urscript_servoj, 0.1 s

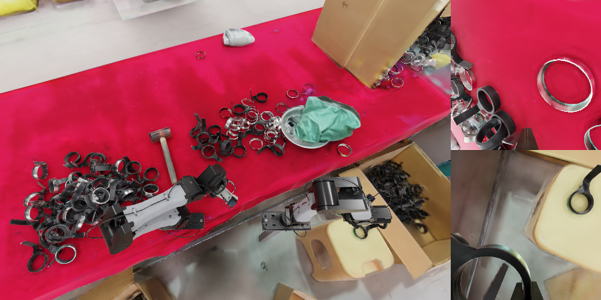R joints -93 90 36 -17 -16 -39, 34 -518 -2, 26 -31 -91, -78 -63 -1, 8. L joints -55 48 27 -31 -4 86, 151 38 97, 41 -46 -79, -51 60 -62, 0. Camera -173 36 978, 48 0 -88, -1 -100 0
servoj([-1.6155, 1.5776, 0.6257, -0.3023, -0.2782, -0.6763]) # right
rq_move(234) # right
servoj([-0.9579, 0.8396, 0.4792, -0.5447, -0.0677, 1.5068]) # left
rq_move(255) # left

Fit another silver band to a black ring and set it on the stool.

servoj([-1.6822, 1.7149, 0.7261, -0.2362, -0.2700, -0.6368]) # right
rq_move(255) # right
servoj([-0.9758, 0.8051, 0.5211, -0.5627, -0.0976, 1.4732]) # left
